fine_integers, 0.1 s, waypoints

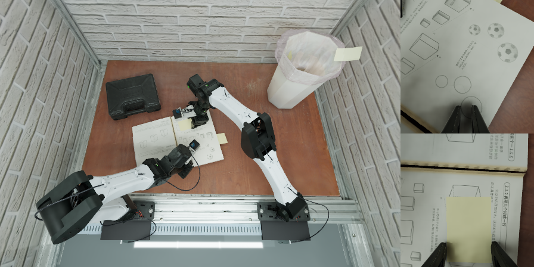R 384 65 31, -14 38 -92, 95 32 -1, 49. L 200 75 30, 41 -39 -83, -69 -72 0, 15. Camera -12 37 844, 38 -1 -92, 0 -100 2
38364,6470,3069,-16209,-22577,-3252,4944,20014,7471,3013,26070,-10452,8014,1531

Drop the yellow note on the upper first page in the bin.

37768,6105,6036,-15830,-22203,-3528,4424,19412,8355,1947,26515,-10541,7377,1478
